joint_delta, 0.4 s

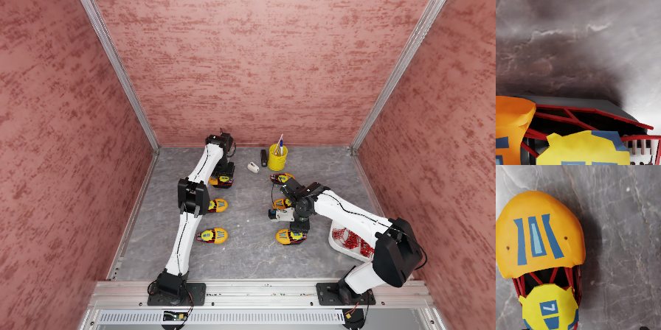R joints 36 90 68 -65 -1 -48, 226 -138 98, 4 2 -100, 99 -10 4, 58. L joints -15 150 151 -88 0 -9, 480 167 63, 2 -1 -100, -12 -99 1, 63. Camera -113 59 888, 63 -1 -77, 0 -100 1

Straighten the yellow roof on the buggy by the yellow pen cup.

R458561581510534685499 L501426508495503500501
